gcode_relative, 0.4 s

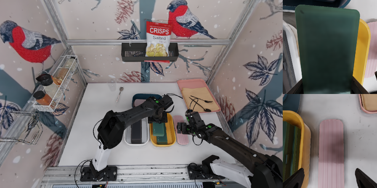R 243 -221 93, 51 8 -86, -2 -99 -10, 90. L 276 -44 128, 18 -16 -97, -5 -99 15, 69. Camera -128 74 882, 64 -1 -77, -2 -100 1

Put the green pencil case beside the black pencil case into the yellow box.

T1 G91 G1 X0.0 Y0.0 Z0.0 A0.0 B0.0 C0.0 S91.2
T2 G91 G1 X-12.1 Y-15.3 Z-7.7 A0.3 B0.0 C0.2 S27.7
